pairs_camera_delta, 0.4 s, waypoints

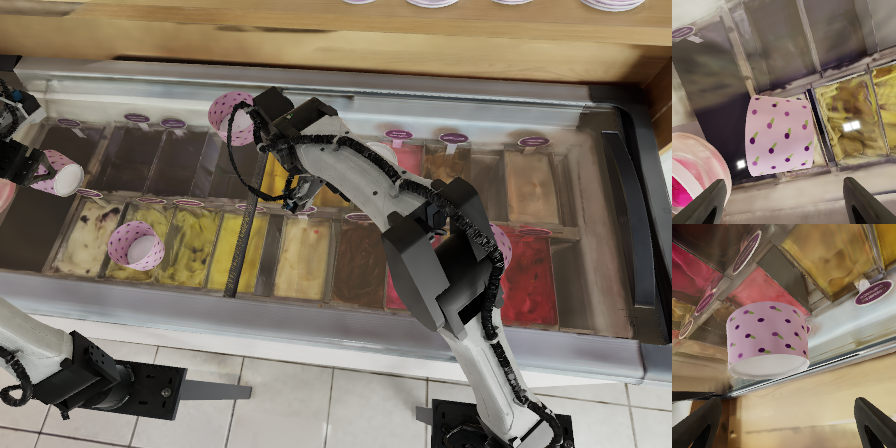R 18 -114 720, 38 -9 92, -68 -70 21, 94. L -578 -114 738, 2 12 99, 91 42 -7, 83. Camera 730, -5 -40 -91

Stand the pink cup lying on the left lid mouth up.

R: position x=+15 y=+16 z=+20 rotation rx=-4.4 ry=+5.0 rz=-1.9 grip=-1 | L: grip=-1
